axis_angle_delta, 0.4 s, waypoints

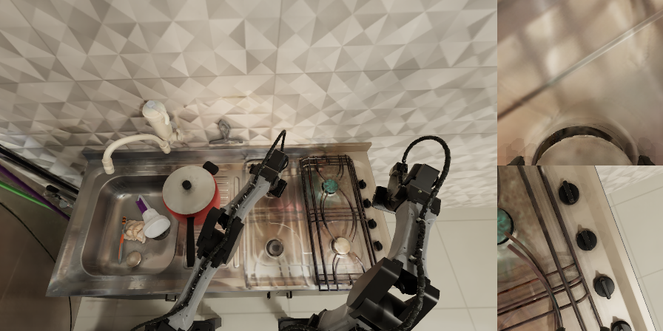R 361 -439 311, 38 -14 -92, -35 -94 0, 21. L 496 -109 148, 28 -16 -95, -53 -85 -1, 66. Camera 73 -30 1094, 48 1 -88, -2 -100 -3

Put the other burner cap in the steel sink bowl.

right position: 0.0 0.0 0.0; rotation: -0.97 -0.07 -0.22 0.1; gripper: 2.2
left position: -0.1 -0.1 0.0; rotation: -0.59 0.68 -0.44 0.5; gripper: 1.6
